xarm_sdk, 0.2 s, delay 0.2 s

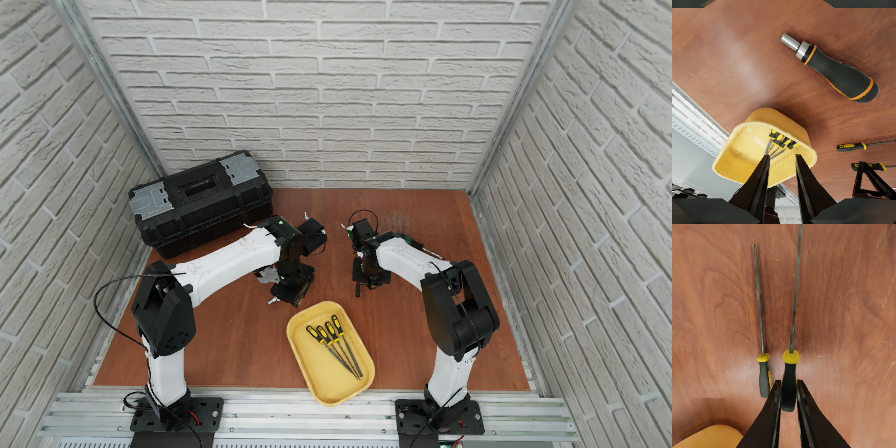R 341 -159 48, 21 -2 -98, -8 -100 1, 16. L 242 34 122, -14 -9 -99, 90 -43 -9, 28. Camera -112 -55 888, 62 -1 -79, 1 -100 1
right.set_servo_cartesian([341.1, -159.2, 47.8, 179.7, -12.4, -4.4])
right.set_gripper_position(142)
left.set_servo_cartesian([242.1, 34.3, 122.3, -174.7, 8.3, 65.1])
left.set_gripper_position(254)

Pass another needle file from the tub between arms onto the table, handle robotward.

right.set_servo_cartesian([332.3, -158.3, 12.4, 179.7, -8.9, -0.9])
right.set_gripper_position(0)
left.set_servo_cartesian([217.7, 13.6, 90.5, -185.6, -19.2, 50.2])
left.set_gripper_position(260)
